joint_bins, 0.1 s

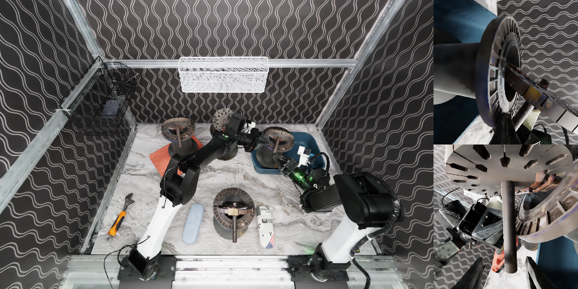R joints 0 105 24 87 -39 65, 388 -198 165, 77 63 7, 35 -32 -88, 48. L joints -35 140 119 -6 45 -67, 460 -164 175, 11 -94 -33, -1 -34 94, 1. Camera -55 57 800, 63 0 -78, 0 -100 0

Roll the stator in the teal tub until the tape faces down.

125 121 123 120 122 123 130 126 122 128 114 122 135 5
